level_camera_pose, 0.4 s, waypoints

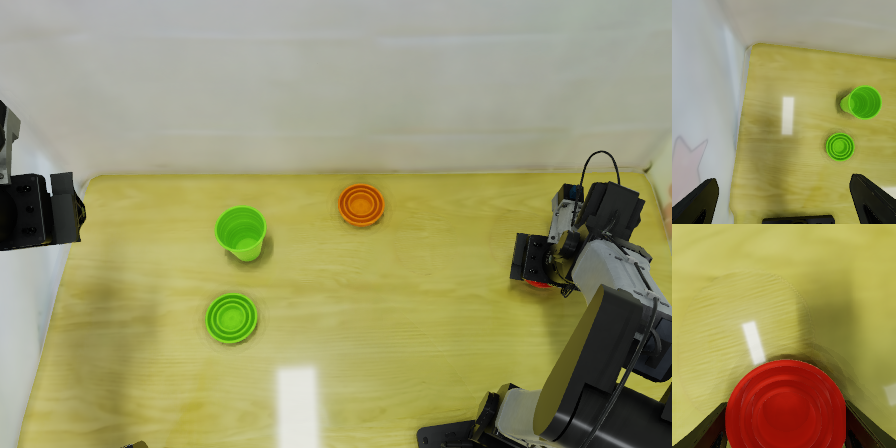R 324 802 331, 7 93 37, 98 1 -20, 77. L -321 524 270, -3 90 43, 99 -3 13, 92. Camera 820, 0 89 45, 100 0 0
R581700333507593537598501480077 L420631317497590543599497513092

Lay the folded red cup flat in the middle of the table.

R559690327498591541600500504070
